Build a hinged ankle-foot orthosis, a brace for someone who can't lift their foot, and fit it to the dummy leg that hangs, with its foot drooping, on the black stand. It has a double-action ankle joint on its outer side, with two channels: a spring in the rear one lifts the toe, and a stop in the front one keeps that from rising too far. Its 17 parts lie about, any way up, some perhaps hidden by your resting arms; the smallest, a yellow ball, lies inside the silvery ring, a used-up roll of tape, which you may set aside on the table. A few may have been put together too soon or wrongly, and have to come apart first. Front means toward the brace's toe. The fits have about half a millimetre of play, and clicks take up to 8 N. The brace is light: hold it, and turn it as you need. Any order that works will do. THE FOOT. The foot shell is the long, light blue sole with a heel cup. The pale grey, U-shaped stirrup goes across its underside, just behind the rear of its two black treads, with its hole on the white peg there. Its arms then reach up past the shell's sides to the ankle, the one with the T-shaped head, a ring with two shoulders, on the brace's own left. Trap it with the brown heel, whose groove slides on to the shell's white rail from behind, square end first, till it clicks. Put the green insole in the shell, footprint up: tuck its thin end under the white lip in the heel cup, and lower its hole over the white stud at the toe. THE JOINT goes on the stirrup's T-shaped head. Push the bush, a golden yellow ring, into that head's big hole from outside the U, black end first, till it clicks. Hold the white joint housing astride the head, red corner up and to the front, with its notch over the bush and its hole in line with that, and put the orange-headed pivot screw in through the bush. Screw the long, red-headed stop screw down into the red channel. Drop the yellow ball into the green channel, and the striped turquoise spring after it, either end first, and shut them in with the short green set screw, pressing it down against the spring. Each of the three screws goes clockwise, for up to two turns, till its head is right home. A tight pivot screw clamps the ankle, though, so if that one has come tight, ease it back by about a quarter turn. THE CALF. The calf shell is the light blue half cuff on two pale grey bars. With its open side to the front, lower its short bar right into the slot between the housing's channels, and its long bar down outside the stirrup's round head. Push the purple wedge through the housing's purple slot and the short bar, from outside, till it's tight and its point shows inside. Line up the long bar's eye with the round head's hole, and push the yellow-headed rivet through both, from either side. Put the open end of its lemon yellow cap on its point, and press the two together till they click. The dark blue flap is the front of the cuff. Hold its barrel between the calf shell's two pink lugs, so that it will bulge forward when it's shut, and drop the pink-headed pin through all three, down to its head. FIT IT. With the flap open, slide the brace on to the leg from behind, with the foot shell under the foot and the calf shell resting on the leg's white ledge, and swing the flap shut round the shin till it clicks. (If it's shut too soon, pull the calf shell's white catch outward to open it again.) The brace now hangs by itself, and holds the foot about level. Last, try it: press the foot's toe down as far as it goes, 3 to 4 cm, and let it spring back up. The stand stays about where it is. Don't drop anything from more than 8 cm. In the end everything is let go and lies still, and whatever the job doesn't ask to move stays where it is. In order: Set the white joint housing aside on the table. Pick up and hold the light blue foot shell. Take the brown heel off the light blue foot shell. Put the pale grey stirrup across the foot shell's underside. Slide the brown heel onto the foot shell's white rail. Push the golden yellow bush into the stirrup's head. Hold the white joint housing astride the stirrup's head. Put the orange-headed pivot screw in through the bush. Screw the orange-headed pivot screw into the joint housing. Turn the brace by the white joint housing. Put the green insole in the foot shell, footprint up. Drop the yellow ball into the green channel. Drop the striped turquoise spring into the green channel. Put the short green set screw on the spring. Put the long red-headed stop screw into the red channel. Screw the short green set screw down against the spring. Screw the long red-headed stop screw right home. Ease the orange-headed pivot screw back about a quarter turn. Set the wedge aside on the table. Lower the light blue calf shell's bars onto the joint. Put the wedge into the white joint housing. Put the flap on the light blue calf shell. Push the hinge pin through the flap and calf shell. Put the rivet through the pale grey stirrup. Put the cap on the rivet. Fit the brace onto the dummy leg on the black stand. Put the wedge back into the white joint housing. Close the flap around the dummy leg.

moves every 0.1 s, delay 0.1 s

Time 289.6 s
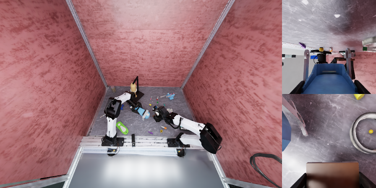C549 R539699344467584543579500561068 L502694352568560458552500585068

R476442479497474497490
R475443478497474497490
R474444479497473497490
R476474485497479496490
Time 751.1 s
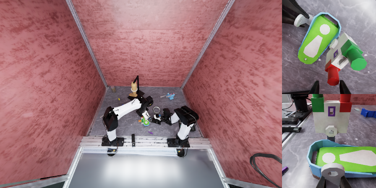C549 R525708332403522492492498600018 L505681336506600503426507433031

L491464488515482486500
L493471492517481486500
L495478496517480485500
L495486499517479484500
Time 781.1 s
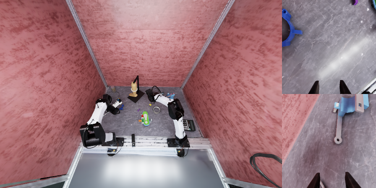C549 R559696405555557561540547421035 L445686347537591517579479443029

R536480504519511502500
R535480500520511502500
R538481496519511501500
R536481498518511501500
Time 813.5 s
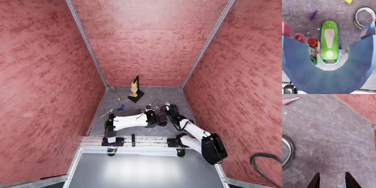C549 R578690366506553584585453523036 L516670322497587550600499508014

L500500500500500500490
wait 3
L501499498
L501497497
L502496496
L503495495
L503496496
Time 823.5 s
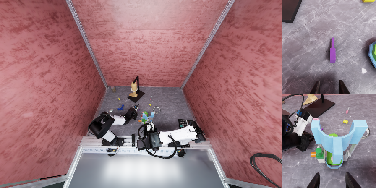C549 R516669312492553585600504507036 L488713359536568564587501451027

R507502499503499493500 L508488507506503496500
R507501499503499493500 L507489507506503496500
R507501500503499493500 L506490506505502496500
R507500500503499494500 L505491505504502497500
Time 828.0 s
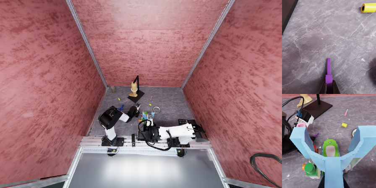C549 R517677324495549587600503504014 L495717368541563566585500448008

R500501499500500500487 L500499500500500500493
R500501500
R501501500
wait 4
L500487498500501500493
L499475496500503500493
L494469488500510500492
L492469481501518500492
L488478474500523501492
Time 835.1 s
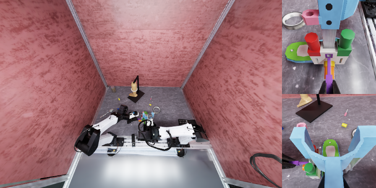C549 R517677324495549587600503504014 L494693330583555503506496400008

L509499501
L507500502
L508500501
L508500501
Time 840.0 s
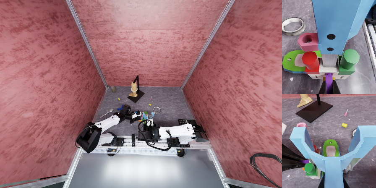C549 R517677324494549587600503504014 L501693331585553503507494400008

R485496498499500510490 L503498498500501499492
R485496498499500510490 L503499499500501502492
R485496498499500510490 L503499499500501504492
R485496498499500510490 L503499499500501502492
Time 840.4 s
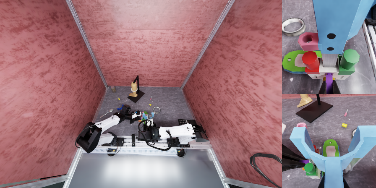C549 R517677324495549587600503504014 L501693331584554503507494400008

R485496498499500510490 L502499500500500499492
R485496497499500510490
R485496497499500510490 L502499500
R485496498499500510490 L502499500
R485497498499500510490
R485496497499500510490 L502499500
R485497497499500510490 L502499500
R485496498499500510490 L502499500
R485496498499500510490 L502499500
R485496497499499510490 L501500499500500499493
R485496498499500510490 L500501499500500500493
R485496498499500510490 L500501499500500500514
R485496498499500510490 L500501499500500500512
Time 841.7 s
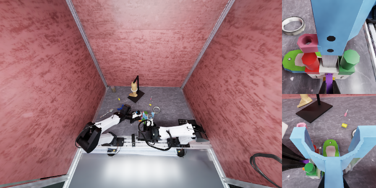C549 R517677324494549587600504504014 L501693331583555503507494400009

R485496498499500510490 L500500499500500500510
R488496498499500509490
R490496498499500508490
R491497498499500507490
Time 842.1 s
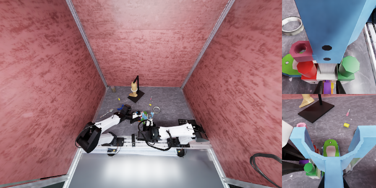C549 R516677324493549587600505505014 L501693330584555502507494400019

R491497498499500507490
R491497498499500507490
R491497498499500507490 L492496500
R491497498499500507490 L487492499
R491497498499500507490 L484490498
R495497498499501505490 L489491496
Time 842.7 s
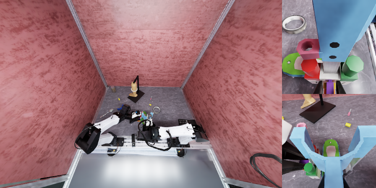C549 R514677324490549587599510505014 L498692332583555506510495401019

R502499500500501500490 L491493493498504499500
R508500501500501496490 L492494492498504499500
R511501502500501493490 L492492492498504499500
R515501502501501490490 L492492493499503499500
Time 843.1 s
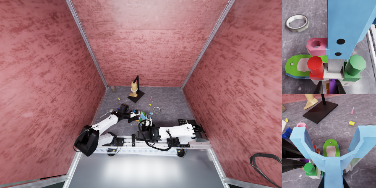C549 R512676323489549586599514505014 L495690332583556505510495401019

R517502503501501489490 L492492493499503498500
R520503503501500487490 L491493492498503498500
R521503503501500486490 L493494492498503498500
R520503503501500486490 L497494492498504498500
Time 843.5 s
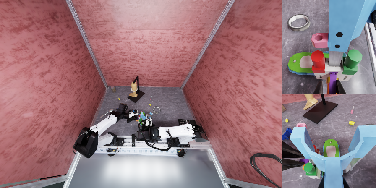C549 R512676323489549586599515504014 L493689332583556506510495401019

R520503503501500486490 L499495492498504498500
R520503503501500486490 L500496493498503498500
R520503503501500486490 L500497493498503498500
R520503503501500486490 L500497494498502498500
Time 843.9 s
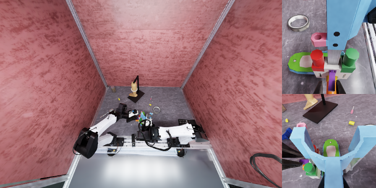C549 R512676323489549586599515504014 L493688331583556505509495400019

R520503503501500486490 L500497495
R520503503501500486490 L500498497
R519503503501500487490 L500498498
R518502503501500487490
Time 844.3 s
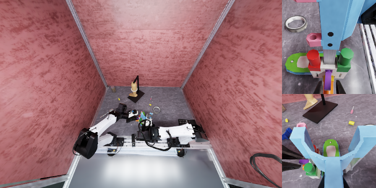C549 R512676323489549586599514504014 L492688330584555502507494400019

R517502502501500488490
R517502502501500488490
R515502502501500489490
R513502502501500491490
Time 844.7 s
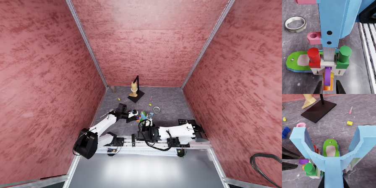C549 R514676323491550586599510504014 L492687330584554502507493400019

R511502502501500493490
R508502502501500495490
R504501501
R502501501
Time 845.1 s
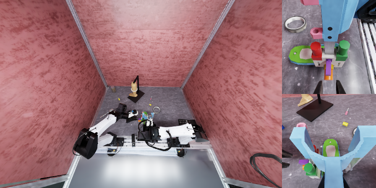C549 R517677323494551586600504504014 L492687330584554502507493400019

hold
hold
hold
hold
hold
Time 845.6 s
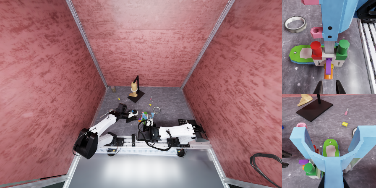C549 R517677323494550586600504504014 L492687330584554502507493400019

hold
hold
L497505506496495504509
L495509511491489507509
L492513515487484510505
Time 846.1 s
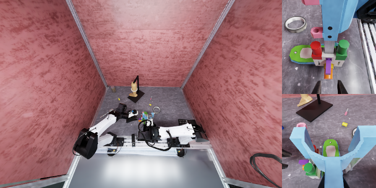C549 R517677323494550586600504504014 L492687331584555504509493401028

L490519517483480512500
L488522516482478513500
L487522516482478514500
L486521516482477514500
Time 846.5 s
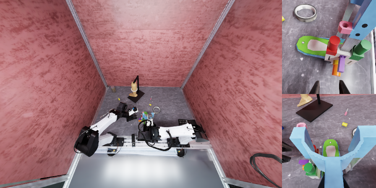C549 R517677323494550586600504504014 L490690336577563510528481406028

L485521516483476514500
L484522515483476513500
L482522514484475513500
L482521515485475513500
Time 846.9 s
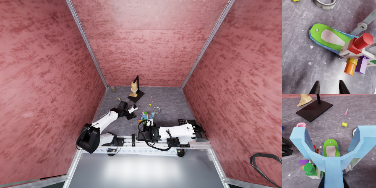C549 R517677323494550586600504504014 L487694341567573515549472417028

L481520515486474513500
L481519515486474513500
L480519514487473513500
L479519514487473513500
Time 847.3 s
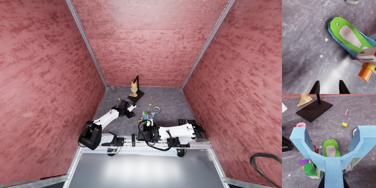C549 R517677323494550586600504504014 L483697346556581521569469435028

L478519513488473513500
L478518512489473513500
L477517512490472513500
R501490501500498500490 L476516511491472513500
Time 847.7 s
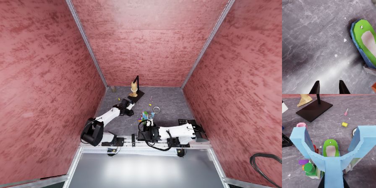C549 R517677323494550586600504504014 L478700351542587525585471457028

R502479501500496500490 L475516511491472513500
R507475503501488500490 L475515510492471513500
R511472504501481501490 L474515510493471513500
R511473505502476504490 L474513509494471513500
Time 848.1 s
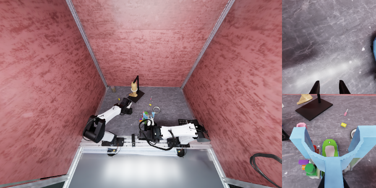C549 R522676324491552585599498512014 L473703355528592528595476482028

R503472505503473506490 L473513509495471513500
R494472504504471508490 L473512508496471513500
R488472503504469509490 L472511508497471514500
R487473502504468509490 L472510508498471514500
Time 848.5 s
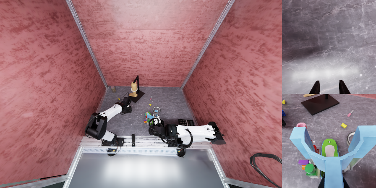C549 R531675326474555579594496534014 L467704359514594531598483508028

R487473502505467509490 L471509507499471514500
R487475500505466509490 L471508507500471514500
R487476499505464509490 L470507506501471515500
R487480497505464508490 L470505506502471515500
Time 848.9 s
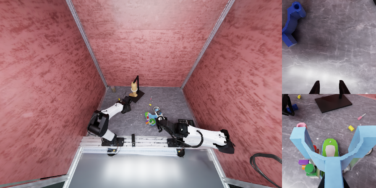C549 R536676329456556570584498554014 L462705363498594533594491533028

R487484495506462508490 L469504505503471515500
R482482492506469508490 L475504501502478513500
R478485490507474507490 L476504500502480513500
R477489489507479506490 L477504500502482512500
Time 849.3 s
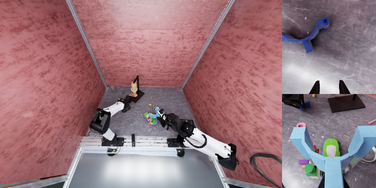C549 R538676330442555560572499569014 L457705366484593535585495553028

R480492491505483507490 L478503500502482512500
R482492491503486507490 L481503499501486511500
R483494490502488506490 L481503498501487511500
R483496490502489506490 L481503498501488512500
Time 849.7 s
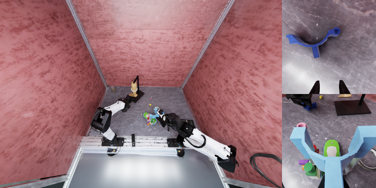C549 R537676330438552558567497574014 L454704368477591535577495563028

R485498491501490506490 L480503498501487512500
R485500491500490505490 L480503498501487512500
R485500490500490505490 L481502497501488512500
R486499490499491504490 L483503495500492511500
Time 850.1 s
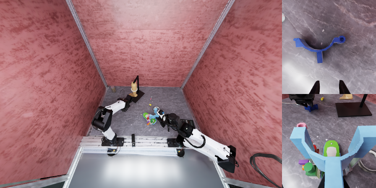C549 R536676330436550559566497575014 L452704369470589535570495571028

R486499490499491504490 L486503494499495510500
R487499490499491504490 L488504493498497509500
R487499490499491504490 L488504493497497509500
R487499490499491504490 L488504493497497509500
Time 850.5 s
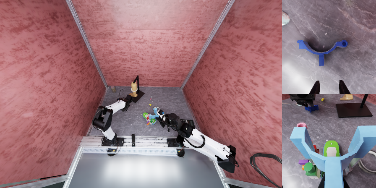C549 R536676330436549558566497575014 L451704370468588536568495573028

R487499489499491503490 L490504494497498508500
R487499490499491503490 L493502496498499506500
R488499490499492503490 L496500498500500504500
R488499490499492503490 L498499499
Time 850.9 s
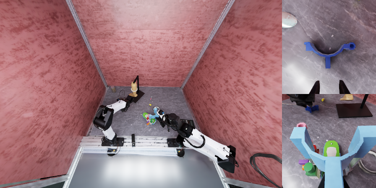C549 R536676330436549558566497575014 L448705368462586533567501574028

R488499490499492503490
R488499490499492503490
R488499490499492503490
R488499490499492503490 L495510502
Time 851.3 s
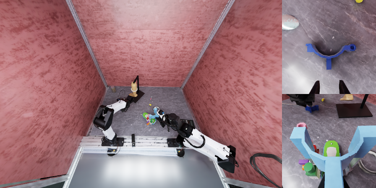C549 R536676330436549558566497575014 L448704368461585534567502574028

R488499490499492503490 L491518504500499498500
R488499490499492503490 L491519504
R490499492499493503490 L490521505
R492500493499494502490 L494519506
R493500494499495502490 L495519506500502498500
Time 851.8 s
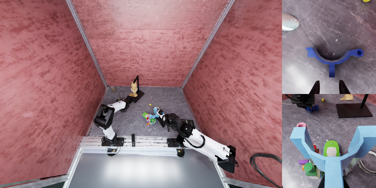C549 R536676330436549558566497575014 L445709370460585533566502576028

R493500494499495502490 L495518505500502498500
R493500494500495502490 L497514504500502497500
R494500495500496501490 L498512504500502497500
R496500496500497501490 L498513504499502497500
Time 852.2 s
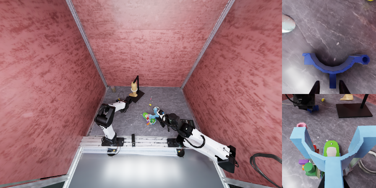C549 R536676330436549558566497575014 L444712371460585534566501575028

R496500497500498501490 L498515503498502497500
R498500498500499500490 L497516502498502497500
R498500498 L499514501498502497500
R498500498 L500511500499502497500
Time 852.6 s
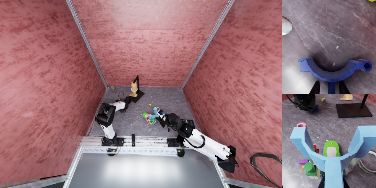C549 R536676330436549559566498575014 L443714372459585534566502575028

R497500498 L501508500499502497500
R497500498 L501507499499501497500
R497500498 L501507499499501497500
R497500498 L501507499498501497500
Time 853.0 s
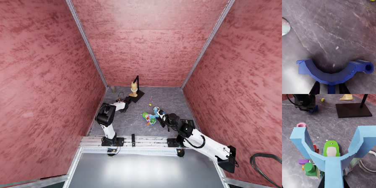C549 R536676330436549559566498575014 L443715372460585534566501575028

R497500498 L501506499498501497500
R497500498 L501504499
R497500498 L501502499
R497500498
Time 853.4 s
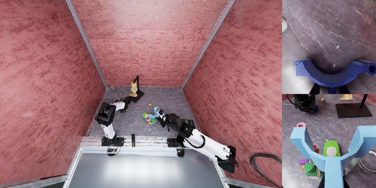C549 R536676330436549559566498575014 L443716372462586533567501574028

R497500498
R497500498
R497500498 L499500500500500500472
R497500498 L499500500500500501472
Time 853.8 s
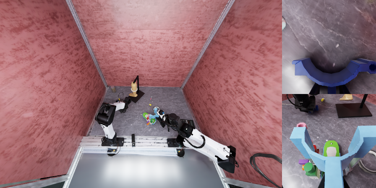C549 R536676330436549559566498575014 L443717372463587533567501574011

R497500498 L500500500501500501489
R497500498 L500500500501500501492
R497500498 L500500500500500501492
R497500498 L500499500500500500492
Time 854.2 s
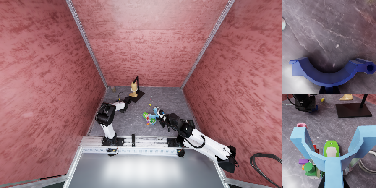C549 R536676330436549559566498575014 L443717372463587533567500574008

R497500498 L500499500
R497500498
R497500498
R497500498
R497500498
R497500498
R497500498
R497500498
R497500498 L504487498500502500492
R497500498 L508474497500504500492
R497500498 L521467495501510500492
R497500498 L533462495502516499492
R497500498 L534468497502517498492
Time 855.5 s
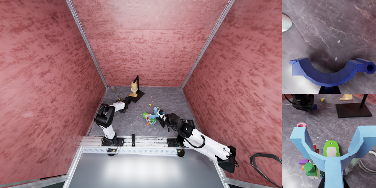C549 R536676330436549559567498575014 L447711369464587535572502569008

R497500498 L535471495501518498492
R497500498 L536473493500519498492
R497500498 L533474494501517497492
R497500498 L536471493502519496492
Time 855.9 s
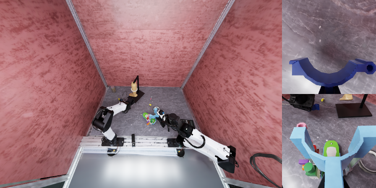C549 R536676330436549559567498575014 L457706366471587540584503555008

R497500498 L536470491502520496492
R497500498 L533473492502518497492
R497500498 L535472489502519497492
R497500498 L535471487501520497492
